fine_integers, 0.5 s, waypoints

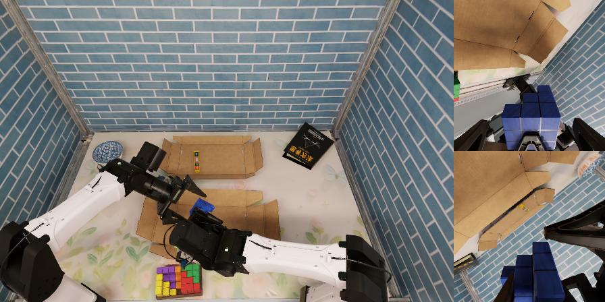R 226 5 204, 83 22 -51, 16 79 59, 35. L 242 27 208, -14 -79 -60, 56 -56 61, 90. Camera -119 -62 895, 64 -1 -77, -1 -100 0
22550,531,20403,5415,21001,5986,3519,24210,2667,20772,21774,5884,-4862,9042

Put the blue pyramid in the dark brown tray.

22539,529,20388,5427,21004,5977,2939,24134,2655,20935,21756,5793,-4940,8552
